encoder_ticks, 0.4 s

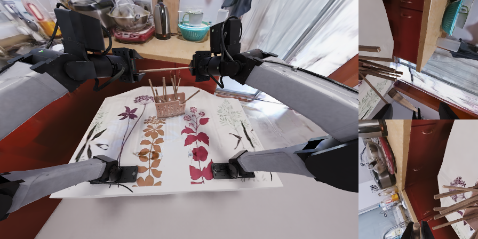R joints 29 76 76 -25 4 99, 372 -79 330, 81 39 -45, -45 -7 -89, 9. L joints -21 65 71 -29 8 -99, 341 131 350, 80 -45 -41, 45 -2 90, 52. Camera -74 -2 563, 58 -4 -82, -4 -100 3
2378,2918,2912,1759,2091,3169,9,1811,2792,2857,1716,2142,927,52

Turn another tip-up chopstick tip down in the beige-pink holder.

2386,2895,2905,1777,2137,3204,0,1800,2850,2862,1788,2117,915,52
